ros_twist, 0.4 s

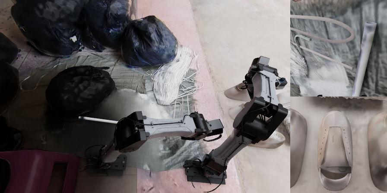R 346 -508 180, 0 -61 -79, -100 -3 2, 94. L 181 -135 113, 48 1 -88, -88 1 -48, 40. Camera -110 49 844, 53 3 -85, 8 -100 1

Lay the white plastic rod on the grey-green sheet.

finished: true
